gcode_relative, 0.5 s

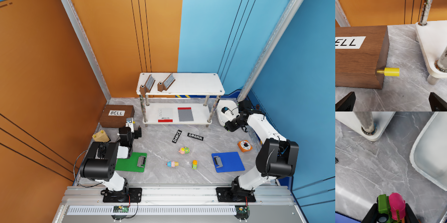R 365 -331 126, 38 9 -92, 51 -85 12, 35. L 389 306 81, 93 8 -37, 5 -99 -9, 96. Camera -143 75 863, 65 -1 -76, -1 -100 1

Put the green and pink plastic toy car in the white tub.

T1 G91 G1 X45.3 Y-33.7 Z-8.7 A2.8 B-1.2 C-8.8 S0.0
